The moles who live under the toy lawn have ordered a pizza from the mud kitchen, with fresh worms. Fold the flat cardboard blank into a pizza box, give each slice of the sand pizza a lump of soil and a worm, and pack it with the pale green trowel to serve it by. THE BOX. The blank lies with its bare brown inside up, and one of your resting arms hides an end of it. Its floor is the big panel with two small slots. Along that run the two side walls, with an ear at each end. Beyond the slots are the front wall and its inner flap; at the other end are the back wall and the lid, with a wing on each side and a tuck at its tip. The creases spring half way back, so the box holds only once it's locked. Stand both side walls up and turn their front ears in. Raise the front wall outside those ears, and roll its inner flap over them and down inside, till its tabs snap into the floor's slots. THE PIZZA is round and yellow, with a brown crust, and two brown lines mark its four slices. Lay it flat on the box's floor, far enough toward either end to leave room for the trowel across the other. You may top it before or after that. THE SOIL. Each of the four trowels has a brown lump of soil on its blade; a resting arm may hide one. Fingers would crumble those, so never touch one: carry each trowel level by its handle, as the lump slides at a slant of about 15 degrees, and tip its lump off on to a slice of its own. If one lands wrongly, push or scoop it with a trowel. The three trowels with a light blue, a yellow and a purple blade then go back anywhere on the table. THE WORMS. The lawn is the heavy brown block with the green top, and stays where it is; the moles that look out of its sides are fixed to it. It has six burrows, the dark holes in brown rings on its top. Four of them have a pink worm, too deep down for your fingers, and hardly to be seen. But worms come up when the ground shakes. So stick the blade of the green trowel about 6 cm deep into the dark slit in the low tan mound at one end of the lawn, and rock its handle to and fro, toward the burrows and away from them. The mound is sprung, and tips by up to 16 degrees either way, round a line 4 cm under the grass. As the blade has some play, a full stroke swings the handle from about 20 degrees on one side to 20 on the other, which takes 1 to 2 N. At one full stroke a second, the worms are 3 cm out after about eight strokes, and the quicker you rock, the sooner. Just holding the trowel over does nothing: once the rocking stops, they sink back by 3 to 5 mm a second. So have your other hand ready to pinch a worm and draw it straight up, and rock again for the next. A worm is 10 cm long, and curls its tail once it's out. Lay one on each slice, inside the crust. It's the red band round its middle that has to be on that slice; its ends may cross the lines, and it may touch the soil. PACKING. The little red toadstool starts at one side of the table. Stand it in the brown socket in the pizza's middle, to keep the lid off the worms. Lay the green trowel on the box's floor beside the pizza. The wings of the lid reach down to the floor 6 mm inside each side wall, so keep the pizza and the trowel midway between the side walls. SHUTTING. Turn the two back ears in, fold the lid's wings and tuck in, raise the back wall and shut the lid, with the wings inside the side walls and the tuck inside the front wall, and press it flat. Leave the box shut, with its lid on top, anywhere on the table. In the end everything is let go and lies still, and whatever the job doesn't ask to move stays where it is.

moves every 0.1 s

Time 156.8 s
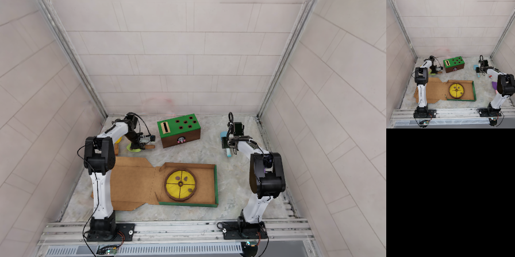C550 R560709402496582557400499495059 L431721395525597504489499599024

R456447549518493501500 L499456496
R454449556520493501500 L499443496504500501490
R456449559522494502500 L502434493506499501490
R456444561524494503500 L504429489507499501490
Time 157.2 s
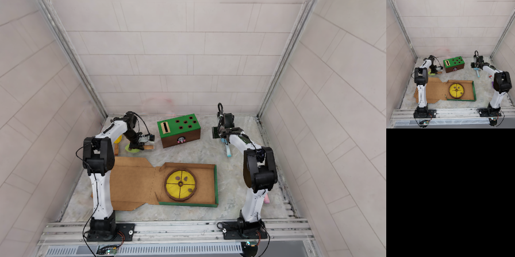C550 R544699418488573567401498484059 L431715392525597500490503599024

R456438563526494504500 L514436478507498501490
R455435564526494505500 L523450466506497501490
R469447546521497504500 L533466456504495501490
R483460526515499502500 L538474459505494501490
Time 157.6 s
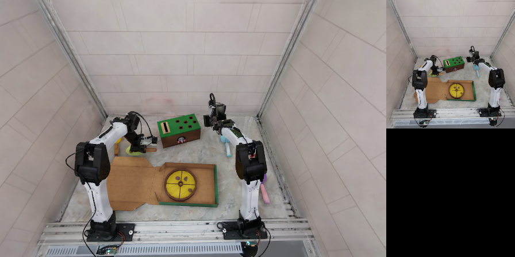C550 R532687435481560578403498477059 L440707378525597498491504600024

R495479508508500501500 L542476468508493501490
R500488503505501500500 L544476475509491501490
R500488503505501500500 L546476479510490501490
R500488503504501500500 L548476482510490500490
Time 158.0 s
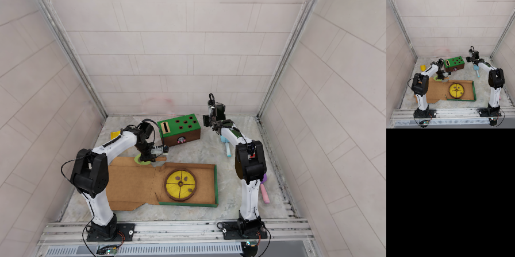C550 R531688435480559578403498477059 L457706364523597498490504599024

R500486503505501500500 L549476483509489499490
R500485504505501500500 L550476484509488499490
R500485504505501500500 L551476485509488499490
R500485504505501500500 L552476484509488498490
